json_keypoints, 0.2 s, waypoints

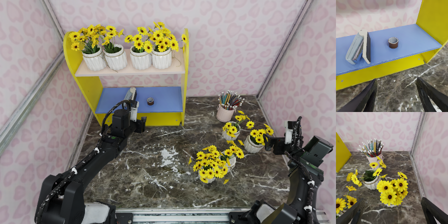R 295 -426 218, 91 4 -42, 3 -100 -2, 94. L 412 194 214, 86 -24 -45, -26 -97 1, 66. Camera -113 44 881, 64 1 -77, 0 -100 -1
{"right": {"points": [186.4, -430.5, 268.0, 293.5, -369.1, 219.0, 297.3, -483.0, 217.0]}, "left": {"points": [308.3, 222.6, 268.6, 400.3, 153.1, 214.5, 422.7, 235.6, 214.0]}}

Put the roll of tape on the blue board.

{"right": {"points": [186.4, -430.6, 268.0, 293.4, -368.9, 219.0, 297.3, -483.1, 216.9]}, "left": {"points": [303.4, 224.0, 273.8, 395.4, 154.7, 219.2, 417.7, 237.7, 219.2]}}
